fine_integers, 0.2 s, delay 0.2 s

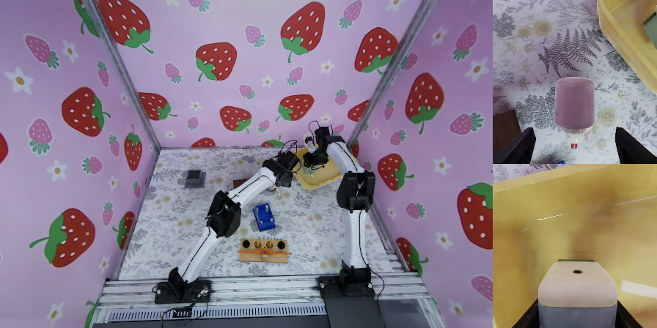R 548 -280 91, 33 7 -94, 21 -98 0, 55. L 435 -87 118, 50 -12 -85, -25 -97 0, 78. Camera -128 76 911, 64 -2 -77, -3 -100 0
54794,-28009,9132,-30440,-3261,-5332,5515,43467,-8654,11817,29436,-3693,8259,7806

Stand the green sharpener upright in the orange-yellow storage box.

54697,-28032,7631,-30471,-3265,-5161,4486,43456,-8640,11830,29431,-3691,8266,7838
